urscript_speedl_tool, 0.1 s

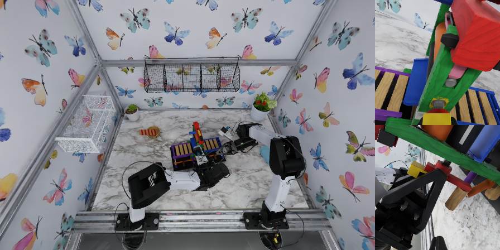R 161 734 407, -92 29 -26, 13 86 50, 0. L 72 742 414, -12 25 96, 93 -32 20, 19. Camera 881, 0 78 63, 100 0 0

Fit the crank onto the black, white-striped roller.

speedl(in_tool([0.000, 0.000, 0.000, 0.00, 0.00, 0.00]), a=5) # right
rq_move(255) # right
speedl(in_tool([0.003, 0.002, 0.024, 0.00, 0.00, 0.00]), a=5) # left
rq_move(255) # left
